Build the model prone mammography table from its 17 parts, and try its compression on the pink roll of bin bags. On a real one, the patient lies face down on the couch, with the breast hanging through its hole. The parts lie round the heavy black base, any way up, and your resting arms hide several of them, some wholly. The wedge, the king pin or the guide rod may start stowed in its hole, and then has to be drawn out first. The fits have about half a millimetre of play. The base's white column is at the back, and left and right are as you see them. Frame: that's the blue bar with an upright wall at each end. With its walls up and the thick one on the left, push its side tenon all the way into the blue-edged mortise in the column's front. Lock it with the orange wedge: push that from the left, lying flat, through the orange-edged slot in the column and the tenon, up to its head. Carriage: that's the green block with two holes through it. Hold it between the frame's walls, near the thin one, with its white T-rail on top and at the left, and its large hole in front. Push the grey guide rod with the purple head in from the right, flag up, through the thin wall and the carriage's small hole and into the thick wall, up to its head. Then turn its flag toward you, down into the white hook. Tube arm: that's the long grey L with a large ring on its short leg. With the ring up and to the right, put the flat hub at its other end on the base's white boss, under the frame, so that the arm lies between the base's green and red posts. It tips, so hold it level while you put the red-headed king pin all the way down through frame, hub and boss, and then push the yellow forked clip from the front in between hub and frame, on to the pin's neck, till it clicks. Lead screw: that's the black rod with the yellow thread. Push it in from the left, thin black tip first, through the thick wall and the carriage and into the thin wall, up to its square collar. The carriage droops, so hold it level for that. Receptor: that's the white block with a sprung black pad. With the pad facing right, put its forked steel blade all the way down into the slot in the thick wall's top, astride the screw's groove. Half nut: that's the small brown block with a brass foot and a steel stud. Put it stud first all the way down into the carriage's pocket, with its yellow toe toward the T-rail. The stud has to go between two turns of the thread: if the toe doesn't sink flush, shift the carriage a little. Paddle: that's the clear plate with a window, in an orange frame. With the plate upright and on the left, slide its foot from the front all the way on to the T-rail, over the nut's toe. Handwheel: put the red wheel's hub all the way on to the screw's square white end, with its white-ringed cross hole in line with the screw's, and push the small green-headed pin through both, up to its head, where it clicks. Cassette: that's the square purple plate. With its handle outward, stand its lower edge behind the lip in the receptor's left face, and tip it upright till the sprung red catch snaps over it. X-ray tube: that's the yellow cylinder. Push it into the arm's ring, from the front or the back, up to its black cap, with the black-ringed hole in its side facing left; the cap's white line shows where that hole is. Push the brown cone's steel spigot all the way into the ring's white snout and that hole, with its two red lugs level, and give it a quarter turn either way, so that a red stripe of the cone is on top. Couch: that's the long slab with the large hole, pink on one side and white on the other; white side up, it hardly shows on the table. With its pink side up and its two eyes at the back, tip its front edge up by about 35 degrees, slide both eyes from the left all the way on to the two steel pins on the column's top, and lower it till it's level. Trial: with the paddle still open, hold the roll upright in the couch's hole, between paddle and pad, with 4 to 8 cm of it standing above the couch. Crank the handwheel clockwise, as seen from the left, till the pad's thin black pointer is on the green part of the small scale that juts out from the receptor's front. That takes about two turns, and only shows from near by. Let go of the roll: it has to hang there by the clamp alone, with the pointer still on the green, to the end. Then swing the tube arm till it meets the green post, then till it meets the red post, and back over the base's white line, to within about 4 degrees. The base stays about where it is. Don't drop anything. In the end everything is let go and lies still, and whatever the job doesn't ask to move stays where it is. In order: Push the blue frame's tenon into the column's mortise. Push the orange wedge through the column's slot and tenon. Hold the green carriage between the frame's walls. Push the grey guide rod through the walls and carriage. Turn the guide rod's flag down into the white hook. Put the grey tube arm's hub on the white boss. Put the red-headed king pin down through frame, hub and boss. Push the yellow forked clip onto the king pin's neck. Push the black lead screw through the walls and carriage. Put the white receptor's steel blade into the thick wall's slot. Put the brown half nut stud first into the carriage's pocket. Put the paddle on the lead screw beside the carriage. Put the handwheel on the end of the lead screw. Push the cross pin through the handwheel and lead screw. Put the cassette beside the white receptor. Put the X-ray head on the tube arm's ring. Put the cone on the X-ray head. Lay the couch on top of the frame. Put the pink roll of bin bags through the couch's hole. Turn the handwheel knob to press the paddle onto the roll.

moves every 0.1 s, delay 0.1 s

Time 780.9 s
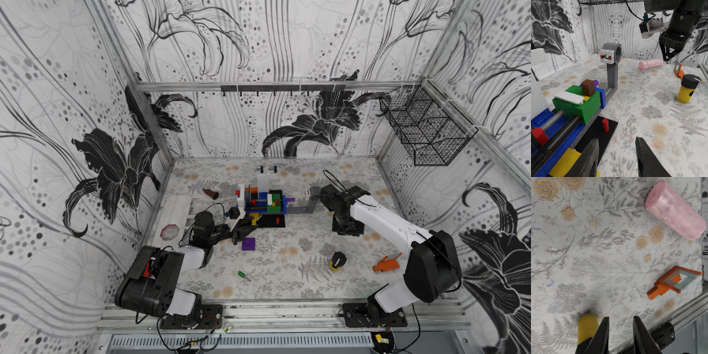C549 R579688348541591510588464469024 L489682356591515538538501408033

R513493493525522502500
R513494493525522502500
R513495493526522503500
R514496493526522503500
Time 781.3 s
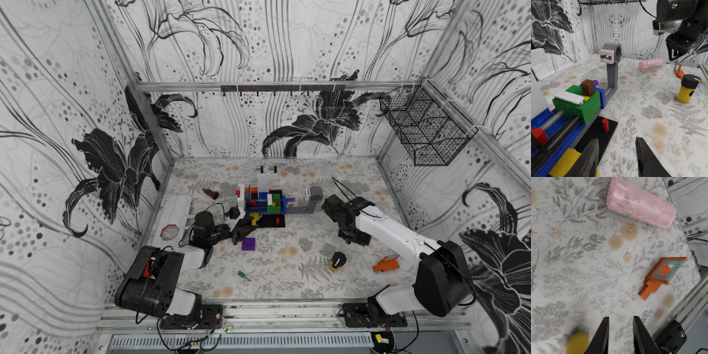C549 R586689343551585514576463446024 L489682356591515538538501408033

R514497494527521503500
R514498494527520503500
R515500494528520502500
R516501495528520502500
